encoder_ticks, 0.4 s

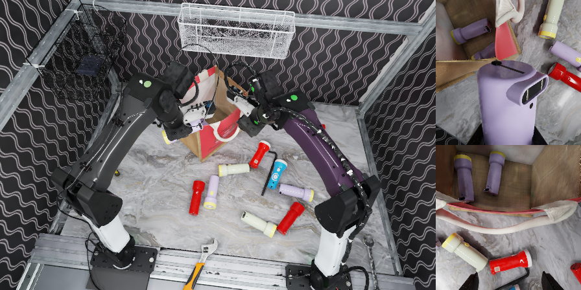R joints 33 113 120 -65 0 -24, 412 -38 251, 44 29 -85, 79 -57 22, 57. L joints -24 99 114 -86 0 39, 332 155 277, 29 -12 -95, -86 -46 -20, 36. Camera -85 20 884, 53 4 -85, 11 -99 2
2426,3337,3418,1313,2051,1769,57,1771,3180,3350,1068,2047,2496,36

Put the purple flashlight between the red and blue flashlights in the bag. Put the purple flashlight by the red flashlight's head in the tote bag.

2397,3274,3289,1331,2059,1682,58,1768,3244,3480,1092,2050,2388,12
